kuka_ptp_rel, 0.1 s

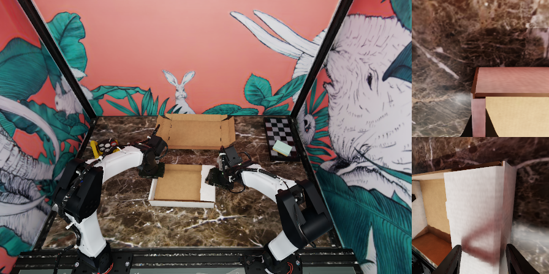R joints 28 90 52 -25 -19 38, 289 -92 65, 22 48 -85, -4 -86 -50, 49. L joints -25 107 72 -46 -5 -22, 339 159 32, 17 2 -99, -5 -100 -2, 8. Camera -126 -58 870, 64 -1 -77, -1 -100 0

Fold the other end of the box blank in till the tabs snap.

R: PTP_REL {A1 -0.03, A2 0.19, A3 0.23, A4 -0.27, A5 -0.03, A6 0.01}
R: GRIP(49.6)
L: PTP_REL {A1 0.03, A2 0.07, A3 0.09, A4 -0.02, A5 0.00, A6 0.03}
L: GRIP(0.0)
